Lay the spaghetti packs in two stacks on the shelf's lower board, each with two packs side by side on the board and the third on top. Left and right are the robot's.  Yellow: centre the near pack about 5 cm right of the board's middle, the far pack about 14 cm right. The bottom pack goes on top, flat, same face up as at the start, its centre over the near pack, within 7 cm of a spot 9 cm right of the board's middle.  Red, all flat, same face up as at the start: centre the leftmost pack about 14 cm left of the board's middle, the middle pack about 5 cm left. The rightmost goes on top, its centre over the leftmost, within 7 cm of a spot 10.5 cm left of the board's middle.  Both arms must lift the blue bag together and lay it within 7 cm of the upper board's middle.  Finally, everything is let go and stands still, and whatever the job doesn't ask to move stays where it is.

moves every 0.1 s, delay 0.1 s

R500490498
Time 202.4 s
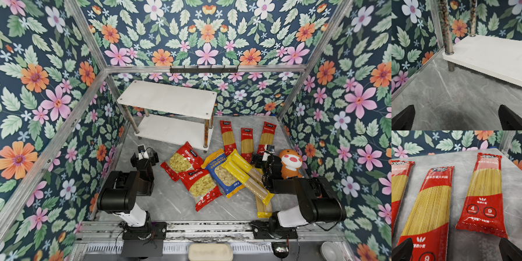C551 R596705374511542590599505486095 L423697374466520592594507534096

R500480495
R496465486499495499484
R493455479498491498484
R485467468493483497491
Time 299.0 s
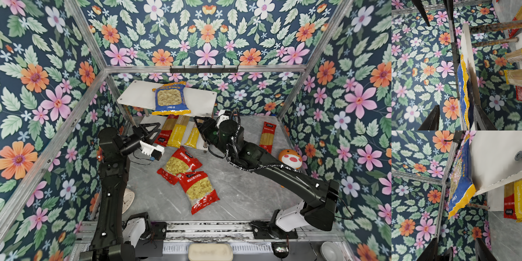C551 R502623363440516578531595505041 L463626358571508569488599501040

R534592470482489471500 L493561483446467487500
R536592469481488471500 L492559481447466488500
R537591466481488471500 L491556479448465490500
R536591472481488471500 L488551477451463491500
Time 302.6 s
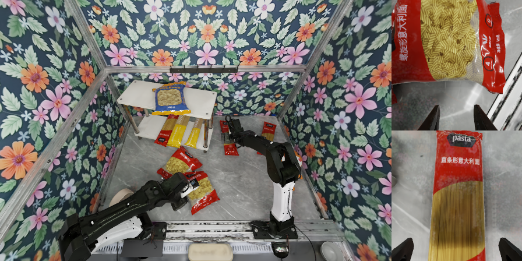C551 R555710407498581558600499505094 L485702309536591520548500413040

R501497503
R501497503
R501497503
R501498502
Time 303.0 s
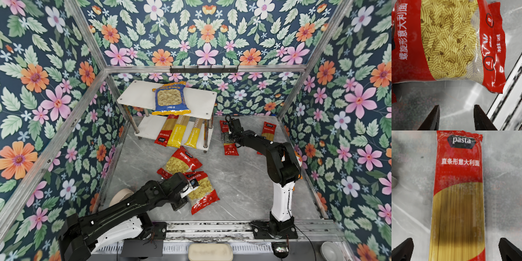C551 R555710408498581559600500505094 L485702309536591520549500413040

hold
hold
hold
hold
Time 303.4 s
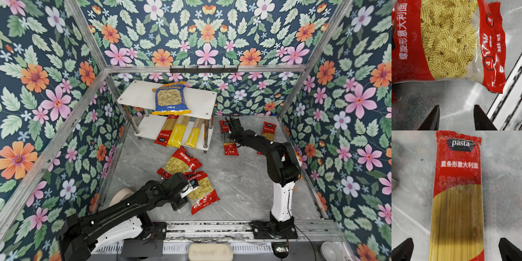C551 R555709408498580559600499504094 L485702309536591520549500413040

hold
R501507497
R502514494500502500500
R503522493
R503529492
R501530495
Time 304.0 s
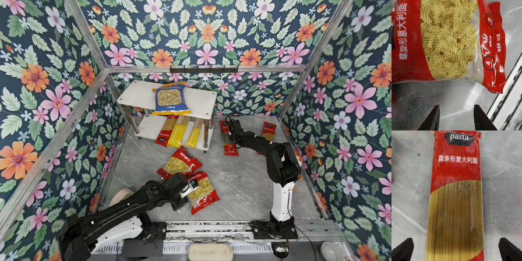C551 R556712407499581559600498504094 L485702309536591520548500413040

R500529498
R499526500502502502500
R499522501502502502500
R499514500502502502500
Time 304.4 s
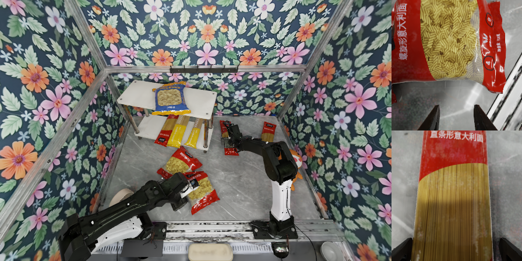C551 R556721406500581558600497504094 L485702309536591520548500412040

R499508499
R500507496500501501460
R500506496499501501460
R501506496499501501460
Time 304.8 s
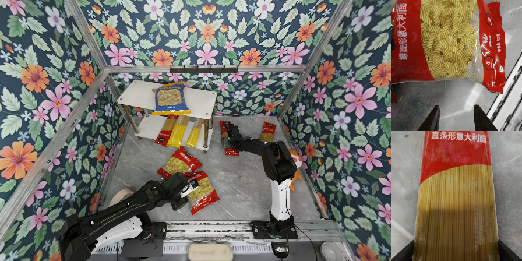C551 R556722407500580560600498503078 L485702309536591520548500412040

R501506496499501501460
R501506496499501501460
R501506496499501501460
R501506496
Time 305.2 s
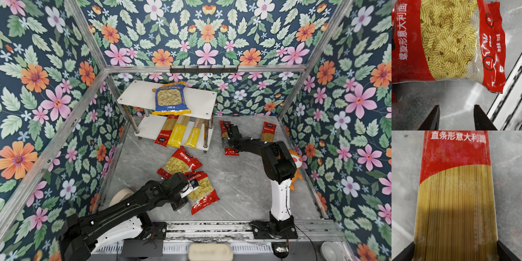C551 R556722407500580560600498503076 L485702309536591520548500412040

R501506496
R501506496
R501506496
R501506496
R501506496
R501506496 L500509500
R501505496 L500518500
R501506496 L501529501
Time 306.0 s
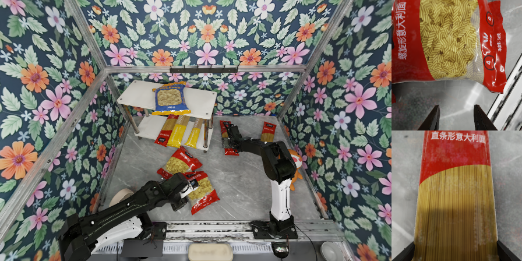C551 R556722407500580560600498503076 L485704309535592519548500412040

R501506496 L504534503
R501506496 L507534505
R501506496 L509531507502500497500
R501505496 L514518513503500496500
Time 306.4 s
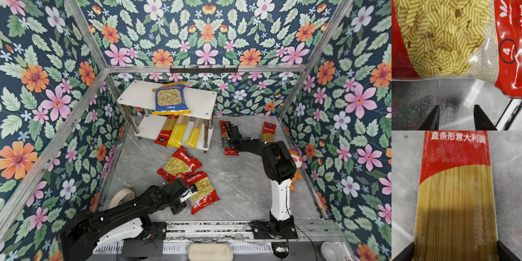C551 R556722407500580560600498503076 L483716307532593517548499412040

R501506495 L519508517504500495500
R501506495 L521500519504500495500
R501506496 L519497518503500496500
R501506496 L518494517503500496500
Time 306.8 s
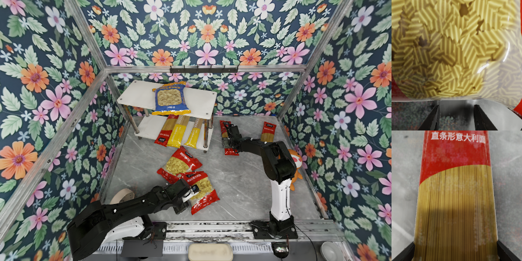C551 R556722407500580561600498503076 L485722310532593517548500412040

R501506496 L519491518503500496500
R501505496 L520490518503500495500
R501505496 L519491518502500496500
R501506495 L516491514502500496500
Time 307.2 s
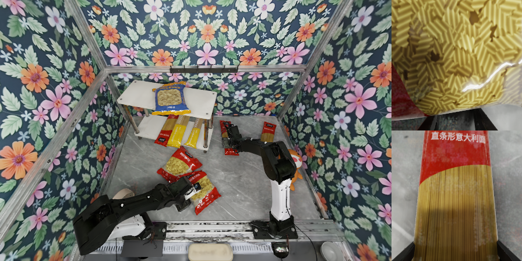C551 R556722407500580561600498503076 L488722313532593518549500413040

R501506495 L514491512503501496500
R501506496 L507485504503501495500
R501506495 L501479497503500496500
R501506495 L496466492502500496500
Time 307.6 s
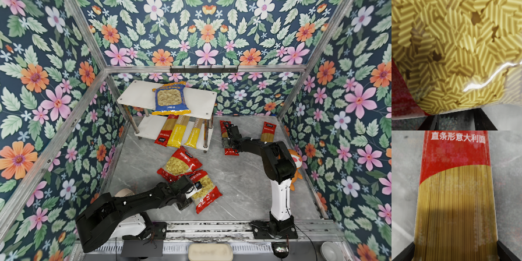C551 R556722407500580561600498503076 L488721314533593518548500412040

R501506495 L491459487
R501506495 L480456490499498500500
R501506495 L471456494498496502500
R501506495 L457472509497491503500
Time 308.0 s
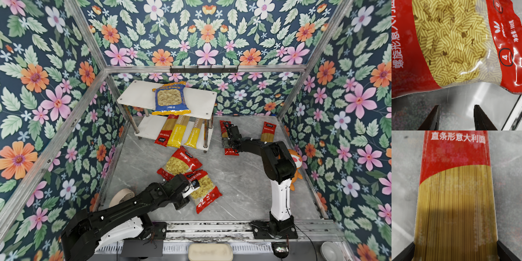C551 R556722407500579561600498503076 L485706313539589524550501413040

R501506495 L449488522496488503500
R501506495 L446502528496488503500
R501506495 L451503530497491501500
R501505495 L456501532499494498500
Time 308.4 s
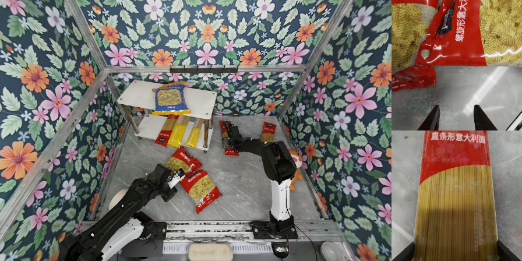C551 R556722407500579561600498503076 L469703322532590530566502425040

R501506495 L458501535500495497500
R501506495 L464497536502496497500
R501506495 L469493538505497496500
R501506495 L479492533506499496500
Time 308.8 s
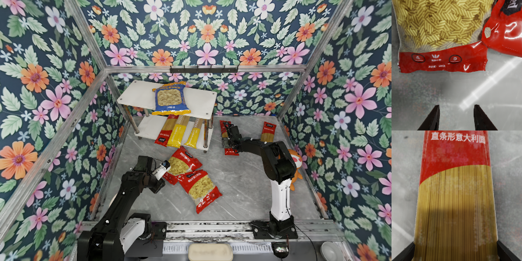C551 R556722407500579561600498503076 L452707331527592529577498436040

R501505495 L485490529507500497500
R501506495 L495491520506502497500
R501506495 L500491513505502497500
R501506495 L502492509504502498500
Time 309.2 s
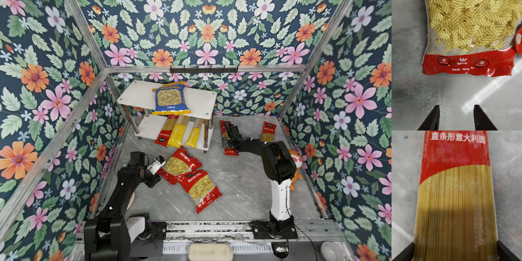C551 R556722407500579561600498503076 L447707338527591533579499438040

R501506495 L503492508503502498500
R501506495 L503493507502501498500
R501506495 L503493507502501498500
R501506495 L502494506
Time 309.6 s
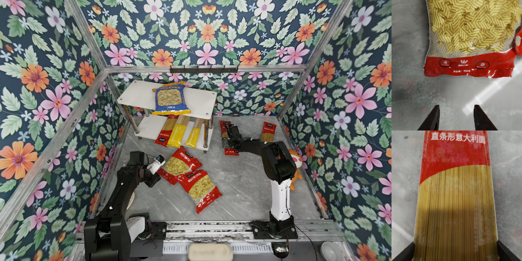C551 R556722407500579561600498503076 L447706339528590534578499437040

R501506495 L502497504
R501506495 L501499502
R501506495
R501506495
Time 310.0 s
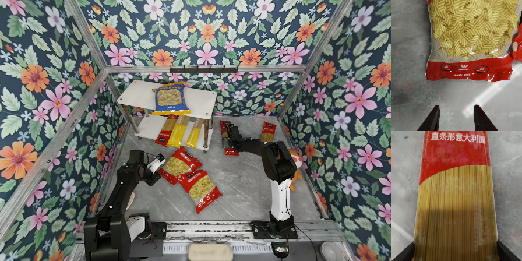C551 R556722407500579561600498503076 L447705340529589534578499437040

R501506495
R501506495 L499508500
R501506495 L499517500
R501506495 L500531499
R501506495 L500543496
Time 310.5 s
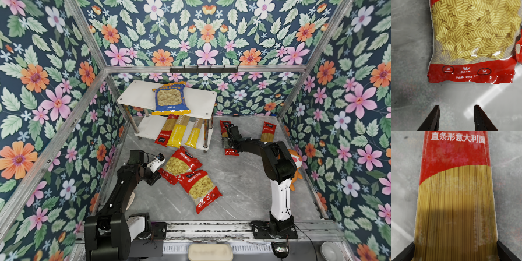C551 R556722407500579561600498503076 L447706341529589535577500437040

R501506495 L500542497
R501505495 L501535501
R501506495 L502525506503500500500
R501506495 L503520507503500500500
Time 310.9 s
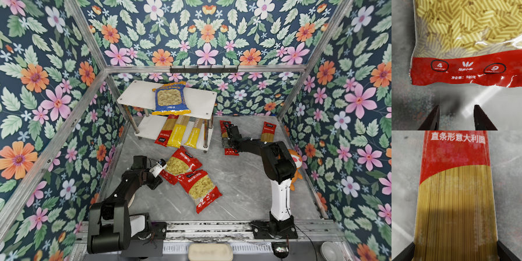C551 R556722407500579561600498503076 L447719339530590533577497437040

R501505495 L502513505
R501506495 L502508501
R501506495 L502505497
R501506495 L503506494
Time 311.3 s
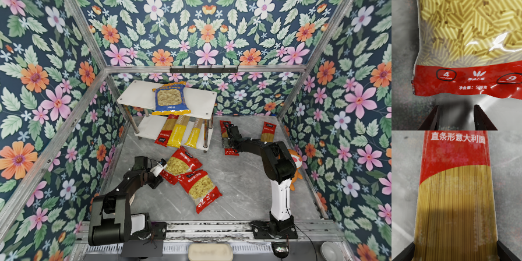C551 R556722407500579561600498503076 L447721343529588536577500437040

R501506495 L503507493
R501506495 L503507492
R501506495 L502506493
R501506495 L500503496
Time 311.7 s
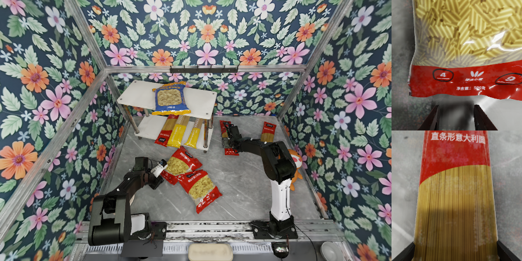C551 R556722407500579561600498503076 L448722341530589535577499437040

R501506495
R501506495
R501506495 L501500502
R501506495 L503500504500501501500
R501505495 L504500504
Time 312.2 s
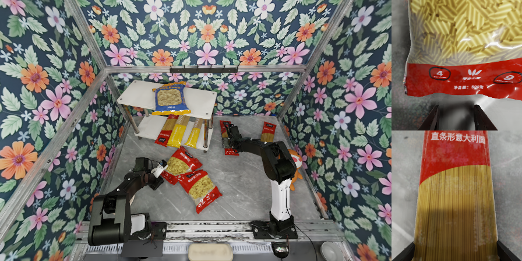C551 R556722407500579561600498503076 L449723341530589535577499437040

R501506495 L503500506500501501500
R501506495 L503500508500501501500
R501506495 L502500508
R501506495 L502500508499501501500
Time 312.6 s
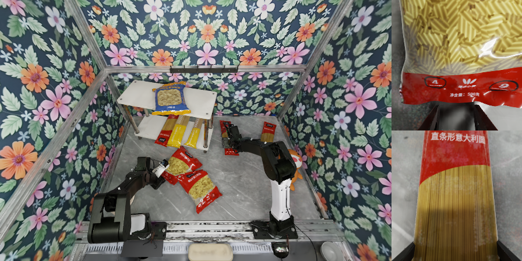C551 R556722407500579561600498503076 L450723342531588535576499435040

R501505495 L503500508499502501500
R501506495 L503500508
R501506495 L504501508
R501506495 L504501508500502501500
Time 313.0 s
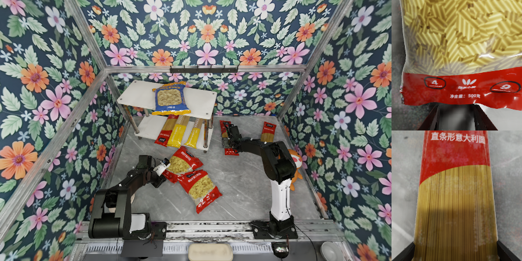C551 R556722407500579561600498503076 L451723344532589534575498434040

R501506495 L503501507
R501506495 L503500507499502501500
R501506495 L504501507499502501500
R501506495 L503501506
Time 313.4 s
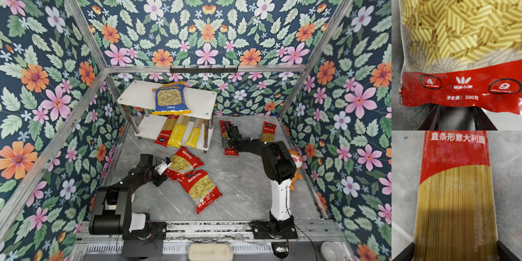C551 R556722407500579561600498503076 L453723346532588534574499433040

R501506495 L501501504
R501506495 L499501502
R501506495 L499501502
R501505495 L499501502
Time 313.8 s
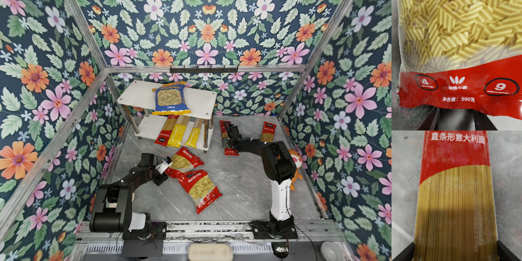C551 R556722407500579561600498503076 L453723346533588534573499432040

R501506495 L499501502
R501506495
R501506495
R501506495
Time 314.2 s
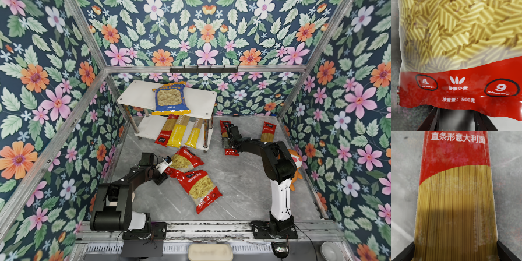C551 R556722407500579561600498503076 L453723347533588533573499432040

R501506495
R501506495
R501495495 L493500492
R501484495 L488499486
R501462495 L485489482
R501441495 L486479479
R505420486499497501490 L491459483
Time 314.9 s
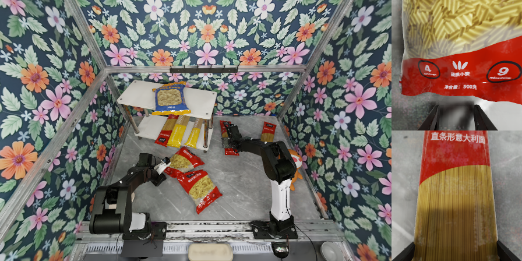C551 R556720406501582558600497503076 L450721344531589533574499433040

R507403480502493502490 L495445487
R514406466507485504490 L501431491501503498500
R519414457512477505490 L505428488500504497500
R526431447514472506490 L524436481499509494540
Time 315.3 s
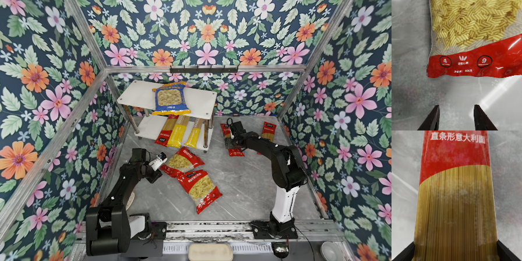C551 R559709393497587549599497511076 L448704345530588536574503432040

R526448444513469505490 L541445477499514491540
R521456445513466505490 L560456475500519488536
R516457445515464506490 L570461477502520486515
R513456445516462507490 L572462481504520485509
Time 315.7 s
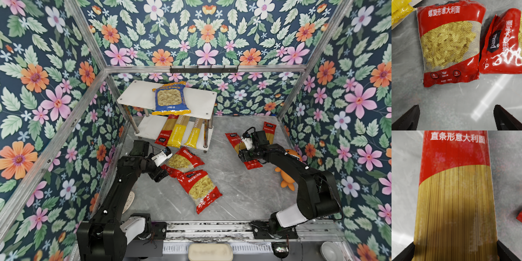C551 R572703369484588544595501532076 L460687341539586533562501422089

R512457444516461507490 L571461486505519485500
R509461442515459507490 L562462491506515485500
R506467437514457507490 L555465496507513486500
R488471443512454508490 L541472500506509488500
